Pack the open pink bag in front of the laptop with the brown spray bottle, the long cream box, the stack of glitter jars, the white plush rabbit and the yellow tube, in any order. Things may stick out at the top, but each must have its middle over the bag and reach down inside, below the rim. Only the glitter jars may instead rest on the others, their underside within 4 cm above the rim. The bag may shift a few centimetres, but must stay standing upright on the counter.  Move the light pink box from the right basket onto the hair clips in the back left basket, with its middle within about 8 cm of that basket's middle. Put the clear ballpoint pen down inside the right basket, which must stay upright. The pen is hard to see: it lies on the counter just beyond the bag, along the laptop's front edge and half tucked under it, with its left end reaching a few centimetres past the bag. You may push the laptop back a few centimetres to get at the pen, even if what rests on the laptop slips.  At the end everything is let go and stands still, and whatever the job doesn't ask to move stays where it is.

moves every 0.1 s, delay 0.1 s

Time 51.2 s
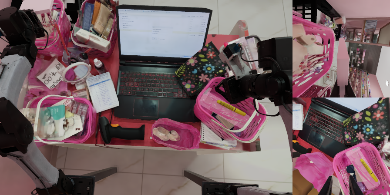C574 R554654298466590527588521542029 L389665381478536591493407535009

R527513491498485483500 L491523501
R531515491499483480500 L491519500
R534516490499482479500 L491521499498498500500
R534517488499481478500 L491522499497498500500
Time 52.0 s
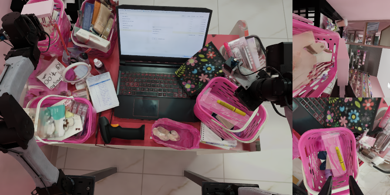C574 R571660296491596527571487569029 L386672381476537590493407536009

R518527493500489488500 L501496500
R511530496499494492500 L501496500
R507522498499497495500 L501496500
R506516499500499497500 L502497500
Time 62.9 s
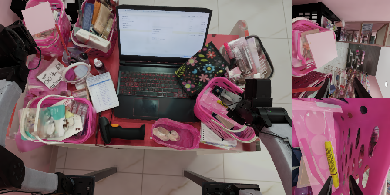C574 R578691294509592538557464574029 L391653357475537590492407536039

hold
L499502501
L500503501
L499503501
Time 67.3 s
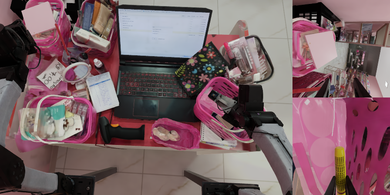C574 R578702294509592538557464574016 L390653357475537590492407536039

R500500500500500500505
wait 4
R498493499
R497486498
R493478498496501506500
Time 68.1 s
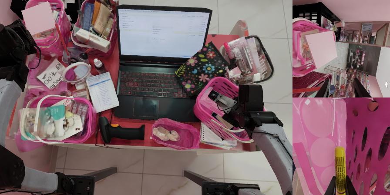C574 R578702294509592537557464574016 L390653357475537590492407536039

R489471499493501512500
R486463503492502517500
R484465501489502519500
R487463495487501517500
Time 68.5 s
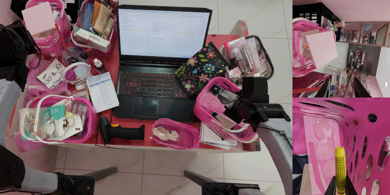C574 R576695296503594535559470575016 L390653357475537590492407536039

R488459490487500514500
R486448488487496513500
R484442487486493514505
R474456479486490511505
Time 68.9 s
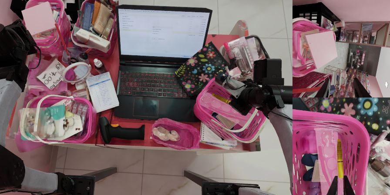C574 R573679299490596527563485576011 L390653357475537590492407536039

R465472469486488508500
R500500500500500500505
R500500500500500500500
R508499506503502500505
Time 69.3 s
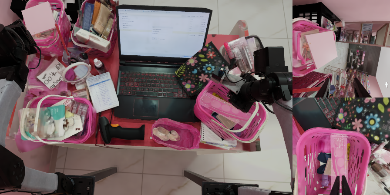C574 R567671297483596521558493581004 L390653357475537590492407536039

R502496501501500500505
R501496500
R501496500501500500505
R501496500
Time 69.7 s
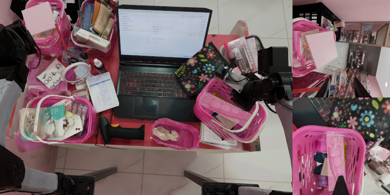C574 R569671298484596522560492580000 L390653357475537590492407536039

R509508499504502494514
R517519498507505487506
R524528497510507482500
R528526500513508479500
R525522508515507482500
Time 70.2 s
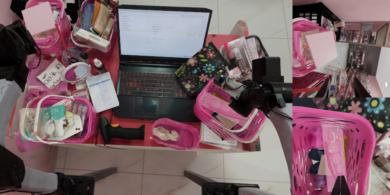C574 R573680294495597523561485578003 L390653357475537590492407536039

R522520512514506486500
R515511514511504491500
R510509514509503494500
R506507513508502496500
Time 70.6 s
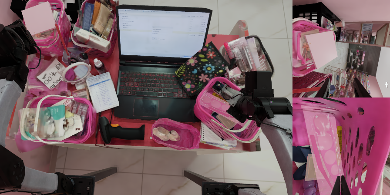C574 R577689294508595529561473574003 L390653357475537590492407536039

R505512509506501498500
R503509506504501499500
R503508506503501499500
R502507506
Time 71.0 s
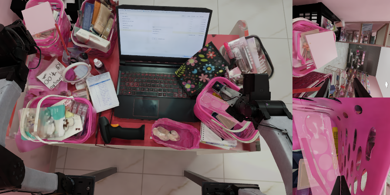C574 R579692296510594533561468572003 L390653357475537590492407536039

R503511504
R503512503
R503512503
R503511503
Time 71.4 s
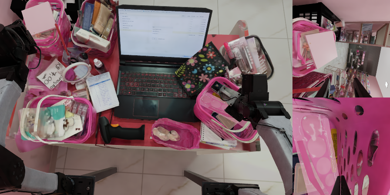C574 R579694297511593535561466571003 L390653357475537590492407536039

R503509502
R502507501
R502504502
R502503501
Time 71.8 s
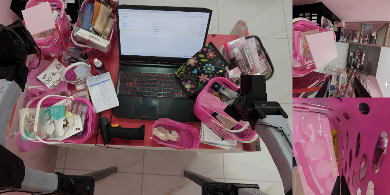C574 R579696297511593535561466571003 L390653357475537590492407536039

R502503501
R502503500
R502503500
R502502499
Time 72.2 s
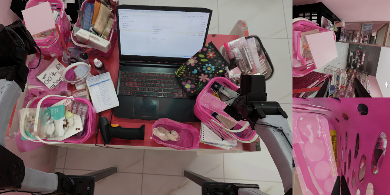C574 R579697298511593535561466571003 L390653357475537590492407536039

hold
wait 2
R502502501
R502505502
R502507503
